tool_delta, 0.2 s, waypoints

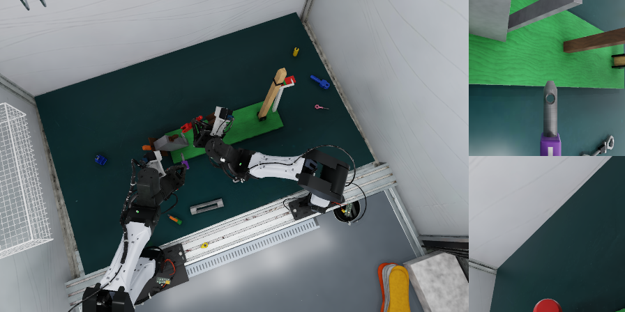R -126 912 345, -58 23 78, 58 79 20, 16. L -174 978 205, 43 59 68, 64 -73 23, 10. Camera 1093, 0 97 25, 100 0 0

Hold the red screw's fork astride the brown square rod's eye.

R492503501503503505484 L500500500500500500490
